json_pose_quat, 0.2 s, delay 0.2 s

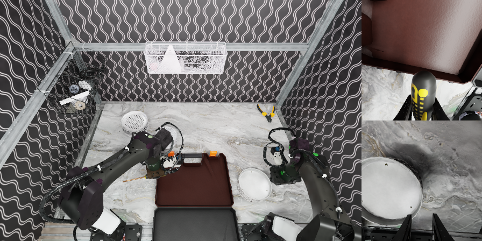R 189 -356 109, 16 2 -99, 9 -100 0, 30. L 212 150 112, -1 -3 -100, -97 -25 2, 27. Camera -123 48 879, 64 0 -77, 0 -100 0
{"right": {"position": [0.189, -0.356, 0.109], "rotation": [0.004, -0.996, -0.043, -0.079], "gripper": 0.030}, "left": {"position": [0.212, 0.150, 0.112], "rotation": [0.017, 0.790, -0.613, 0.005], "gripper": 0.027}}

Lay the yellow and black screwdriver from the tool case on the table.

{"right": {"rotation": [0.004, -0.996, -0.043, -0.078]}, "left": {"position": [0.207, 0.259, 0.082], "rotation": [0.026, 0.768, -0.639, 0.027], "gripper": 0.007}}
